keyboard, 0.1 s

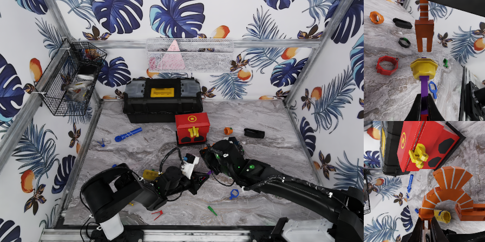R 82 704 402, -47 58 67, 48 80 -35, 11. L 95 795 344, 88 27 39, 48 -56 -68, 8. Camera 900, 0 78 63, 100 0 0

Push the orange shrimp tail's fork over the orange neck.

R> d2 f2 x11 L> x8
